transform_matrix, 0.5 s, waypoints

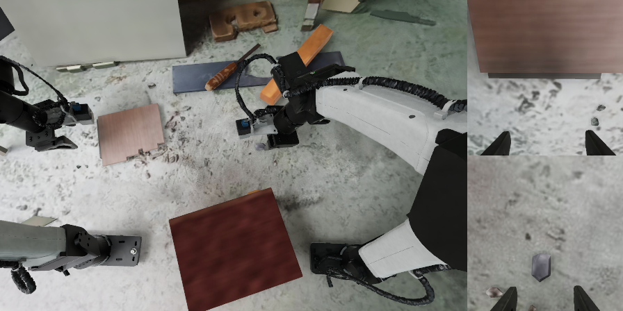R 296 -101 46, -9 34 -94, 98 21 -2, 48. L 285 419 65, 2 -12 -99, -95 -30 2, 65. Camera 94 -28 597, 27 2 -96, 3 -100 -1
right matrix: -0.185 0.978 -0.093 0.296 0.918 0.206 0.340 -0.101 0.351 -0.022 -0.936 0.046; gripper: 0.048
left matrix: 0.301 -0.953 0.018 0.285 -0.946 -0.301 -0.117 0.419 0.117 0.018 -0.993 0.065; gripper: 0.065

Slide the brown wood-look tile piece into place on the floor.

right matrix: -0.200 0.974 -0.108 0.290 0.889 0.227 0.397 -0.091 0.411 -0.017 -0.911 0.059
left matrix: 0.304 -0.952 0.023 0.286 -0.945 -0.305 -0.116 0.419 0.117 0.014 -0.993 0.065
